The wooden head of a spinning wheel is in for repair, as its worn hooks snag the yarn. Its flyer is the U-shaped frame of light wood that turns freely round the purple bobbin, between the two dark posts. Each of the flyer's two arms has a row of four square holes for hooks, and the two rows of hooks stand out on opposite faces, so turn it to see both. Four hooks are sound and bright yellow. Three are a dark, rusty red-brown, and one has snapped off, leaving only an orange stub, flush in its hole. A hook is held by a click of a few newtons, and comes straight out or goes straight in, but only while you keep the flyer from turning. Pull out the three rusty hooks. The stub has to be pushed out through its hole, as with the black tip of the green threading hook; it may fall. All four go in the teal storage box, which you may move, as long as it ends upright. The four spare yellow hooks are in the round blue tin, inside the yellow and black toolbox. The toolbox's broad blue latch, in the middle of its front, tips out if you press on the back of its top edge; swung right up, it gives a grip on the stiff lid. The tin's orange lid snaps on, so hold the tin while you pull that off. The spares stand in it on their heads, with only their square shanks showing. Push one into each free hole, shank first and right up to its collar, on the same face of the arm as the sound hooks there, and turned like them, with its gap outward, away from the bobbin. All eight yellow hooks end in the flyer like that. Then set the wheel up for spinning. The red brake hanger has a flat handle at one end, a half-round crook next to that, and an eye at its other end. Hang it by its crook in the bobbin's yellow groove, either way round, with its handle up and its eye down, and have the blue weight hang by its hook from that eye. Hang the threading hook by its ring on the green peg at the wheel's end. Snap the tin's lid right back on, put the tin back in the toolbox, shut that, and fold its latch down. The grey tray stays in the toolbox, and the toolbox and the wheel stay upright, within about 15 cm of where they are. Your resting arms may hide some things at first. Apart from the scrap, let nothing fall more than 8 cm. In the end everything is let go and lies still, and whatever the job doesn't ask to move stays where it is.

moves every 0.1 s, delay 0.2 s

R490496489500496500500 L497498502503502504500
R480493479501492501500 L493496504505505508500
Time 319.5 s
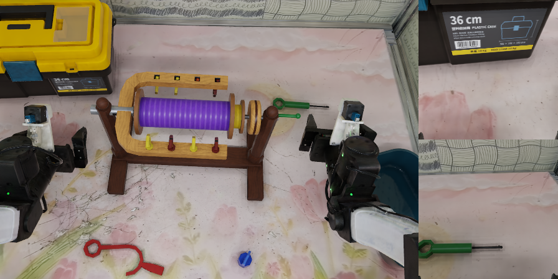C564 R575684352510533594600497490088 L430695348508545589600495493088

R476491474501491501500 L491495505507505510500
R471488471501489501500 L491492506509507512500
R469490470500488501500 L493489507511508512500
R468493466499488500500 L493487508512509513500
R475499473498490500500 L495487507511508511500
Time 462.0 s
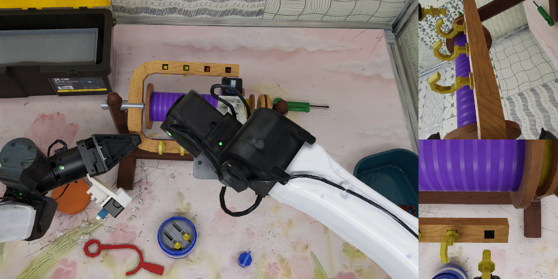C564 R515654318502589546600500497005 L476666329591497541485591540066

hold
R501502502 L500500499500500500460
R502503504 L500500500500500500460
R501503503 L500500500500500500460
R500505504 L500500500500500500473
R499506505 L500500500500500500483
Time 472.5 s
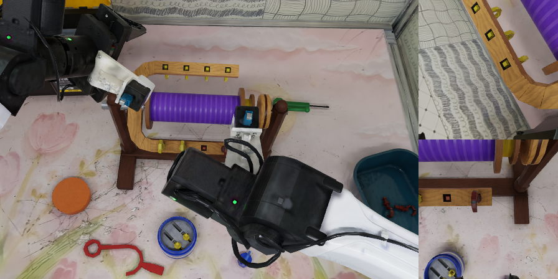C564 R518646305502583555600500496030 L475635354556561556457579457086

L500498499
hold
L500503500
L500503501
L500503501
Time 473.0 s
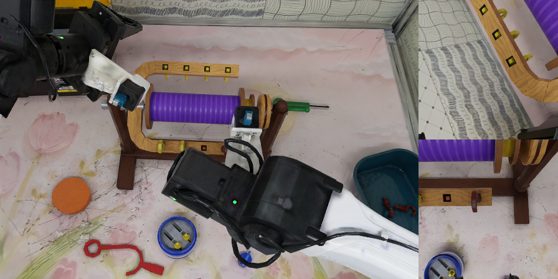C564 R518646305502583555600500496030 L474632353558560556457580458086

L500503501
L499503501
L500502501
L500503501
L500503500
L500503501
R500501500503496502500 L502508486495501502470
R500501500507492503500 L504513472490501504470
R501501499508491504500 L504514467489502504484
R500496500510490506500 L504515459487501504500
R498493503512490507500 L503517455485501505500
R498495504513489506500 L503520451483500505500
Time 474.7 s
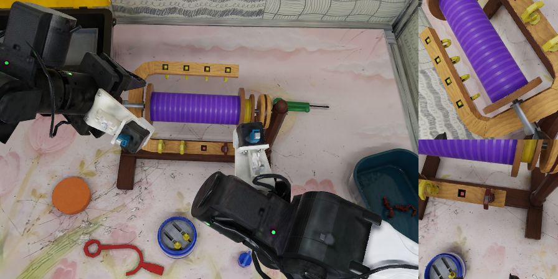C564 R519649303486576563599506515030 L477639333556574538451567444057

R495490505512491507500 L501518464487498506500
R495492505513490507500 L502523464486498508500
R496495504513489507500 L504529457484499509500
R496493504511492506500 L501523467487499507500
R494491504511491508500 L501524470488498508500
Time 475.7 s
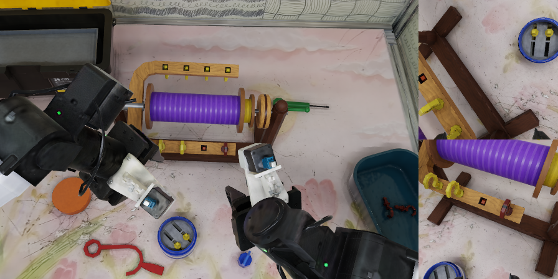C564 R519650302462558572591509542030 L483655306546588511440539430057

R494494502512487509500 L509542476489499513500
R494491501510490508500 L507535483491498511500
R493489501511489509500 L508535485492498511500
R492489501512488509500 L509535484492498511500
R494492501512487509500 L512541480491499512500
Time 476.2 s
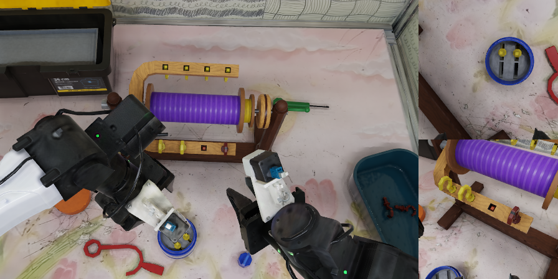C564 R519650302450549571584509553030 L486666298536593499436524427057

R494489500511489508500 L509535484492499511500
R492487500511489509500 L507531487494499510500
R492488499511489508500 L506526488495499509500
R494490500510490508500 L505526487495499509500
R494489499510491508500 L503525487495500509500
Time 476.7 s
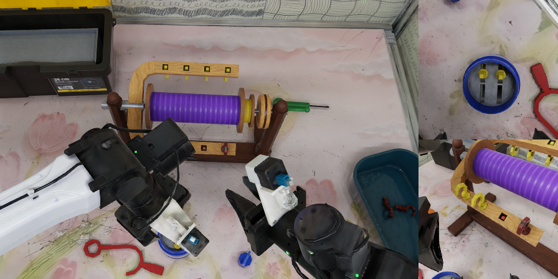C564 R518650302440540569577508563030 L491676293526596490434510425057

R494488499509492508500 L501522489496499508500
R495489499508493507500 L501519490496500507500
R496489500507494506500 L500517492497500506500
R496490499511490508500 L498514493498500506500
R497491498515485510500 L497510494498500505500
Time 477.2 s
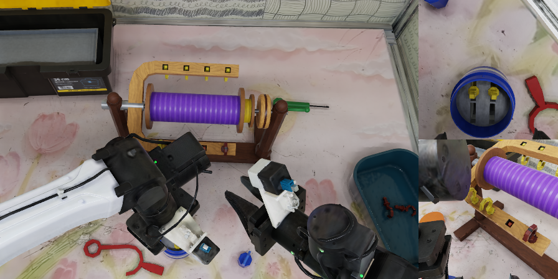C564 R518650302433534566572507569030 L493682290521597485434503425057

R497491496518481511500 L497509494498500504500
R493486493521478513500 L497508495499500504500
R490481489523475514500 L496509495499500504500
R489481487524474513500 L497507495499501504500
R491479486525473513500 L497505497499500503500
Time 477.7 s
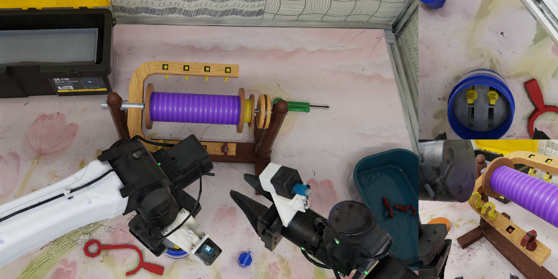C564 R520653303423521560562504578030 L494684289520597485434502425057

R491479485526473513500 L498502499
R493481484526473513500
R494480481527473513500
R496478480528474513500
R498476478528475513500
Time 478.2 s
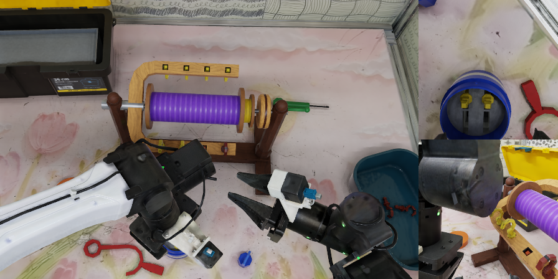C564 R518654304409502541541496591030 L493685288518597484434499425057

R500476478524482511500
R503475478521488508500
R504475479517493506500
R504484485511496504500
R504492490507498502500
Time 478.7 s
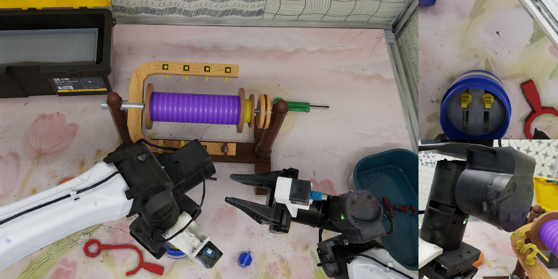C564 R516652302403487519521483596030 L493685288518597484434499425057

R504495493504499501500
R503498495
R502500497
R501502499
R501502501
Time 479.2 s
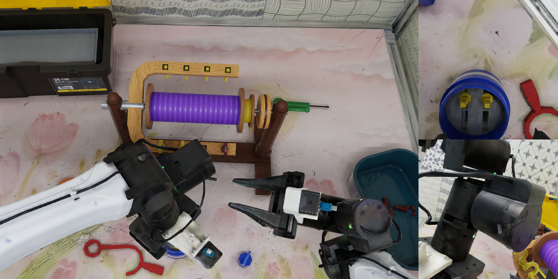C564 R517648299403483515519475595030 L493685288517597484434499425057

R500502501
hold
hold
L501510501500503500460
L502518502500506500460
L502519502500506500476
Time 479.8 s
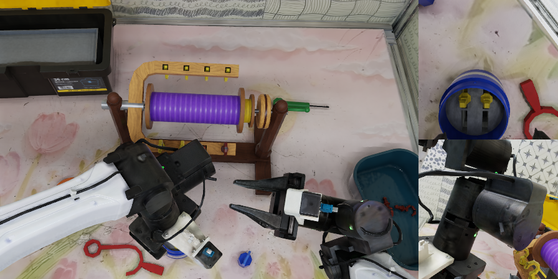C564 R517648298403483515519475595030 L493685288517597484434499425048

L502521503500506500500
L504518504501505499500
L504517504501504498500
L503516503501503498500
L503514503
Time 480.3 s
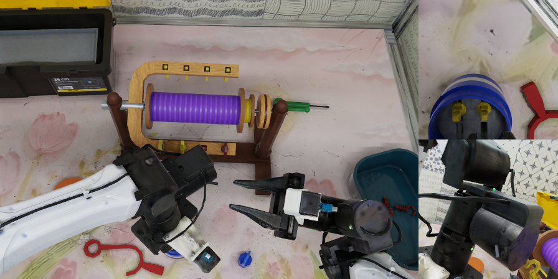C564 R517649298403484515519476595030 L493691288515597482430497428015

L503513504
L503513504
L502513503
L502511503
L502508503
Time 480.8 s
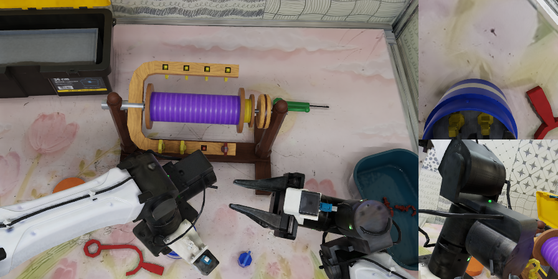C564 R517649299403484515519476595030 L493695288515597482429498430015

L502506503
L502505502
L501505502
L501505502
L500504501
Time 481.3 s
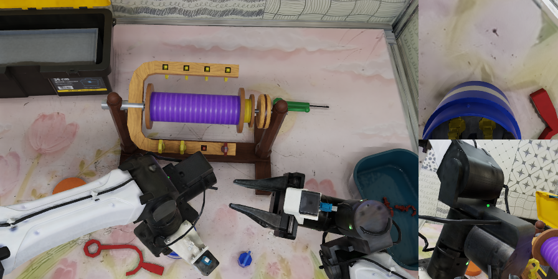C564 R517649299403484516519476595030 L493697288516597483429499430015

L500503501
hold
hold
hold
hold
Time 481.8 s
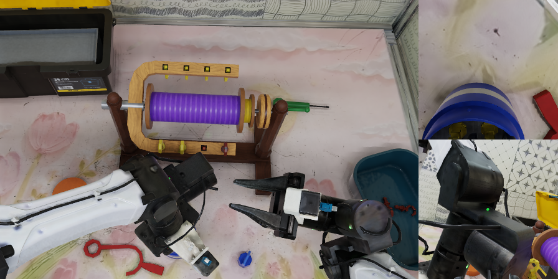C564 R517649299403484516519476595030 L494698288516597483428499430015

hold
hold
L500500499500500501485
L500500499500500500485
L500499499500500500495
L500499499500500500495
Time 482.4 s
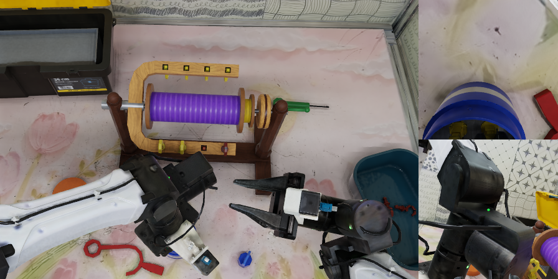C564 R517649299403484516519476595030 L494698288516597483428499430006

L500499499500500500495
R491499501 L500491500
R482498501 L500482500
R475498502 L500467500
R474496507 L501454500
R480496510500503500500 L501456500
R488497510500504500500 L498453500499498495495
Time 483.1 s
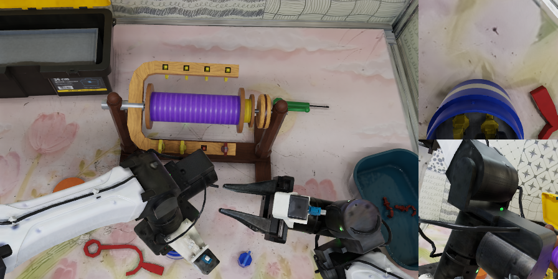C564 R512649297402484513517476596030 L494694288515597482428498430006

R494497508501503500500 L496450501497497490495
R497496507 L497449502494496483495
R497495505 L498451504492495478495
R497495504 L500455503491496475495
R497495503 L503458501491497473495
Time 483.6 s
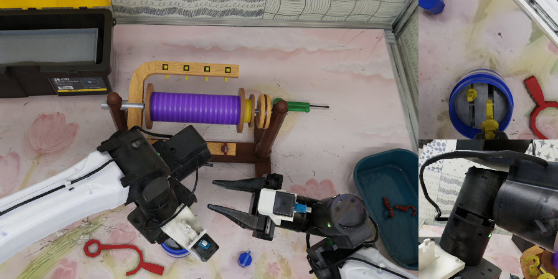C564 R509649298403484516520476595030 L493680291524595480432502427006

R498496502 L504460500491498472495
R498498501 L504462500491498472495
L506462501491498471495
L506462502492497470495
L506463502493497469495
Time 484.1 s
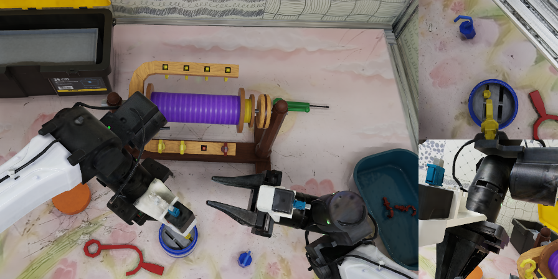C564 R508648300403484516520476595030 L491669294551582473440511420006

L506462502493497469495
L507463503494497468495
L507463504494497468495
L505465505494497468495
L505464506494497468495
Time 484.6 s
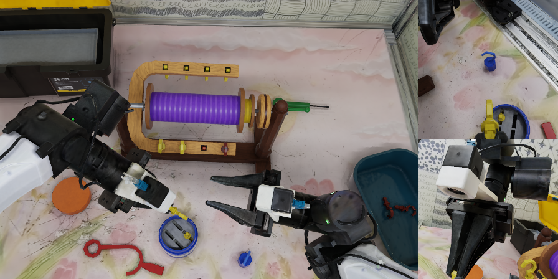C564 R508648300403484516520476595030 L491661296575559470452517414006

L504465507495496468495
L504465507495496469495
L503468505498498476495
L503467506500499477495
L502468507500499477495
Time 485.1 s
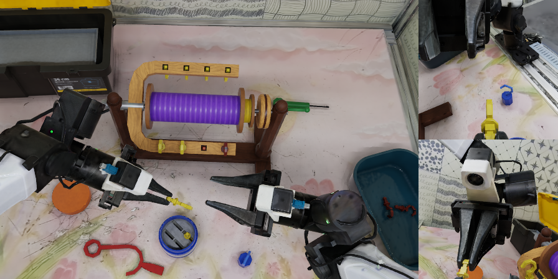C564 R508648300403484516520476595030 L491657299591530473466519408006

L500472506499498478495
L500468507500498478495
L500463509502498477495
L499462508504498479495
L498467505504498483495
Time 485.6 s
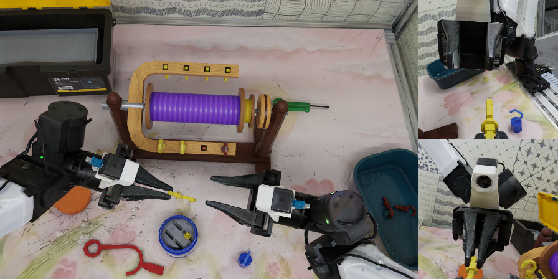C564 R508648300403484516520476595030 L492655301597509477476516404006

L497473502504499487495
L496475499506499489495
L496475498507499492495
L497479499507499494495
L497485499506499496495
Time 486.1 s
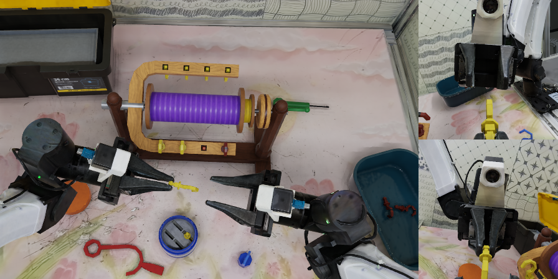C564 R508648300403484516520476595030 L492651303597496478479517404006

L498488500505499497495
L498490501505498497495
L499492501504498497495
L499493501503498498495
L500496501
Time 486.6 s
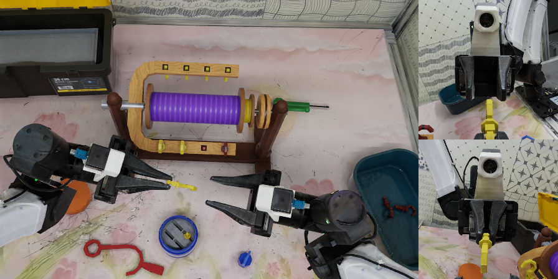C564 R508648300403484516520476595030 L492647302597494477479521405006

L500498501
L500499502
hold
hold
hold
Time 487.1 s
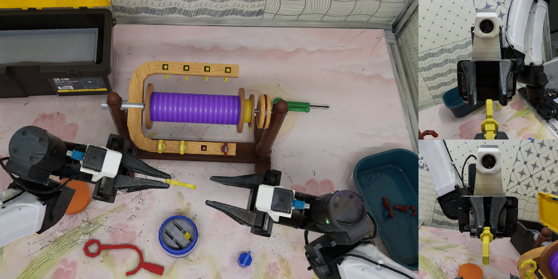C564 R508648300403484516520476595030 L492646302597493478480524405006

hold
hold
hold
hold
R493500502500500501506
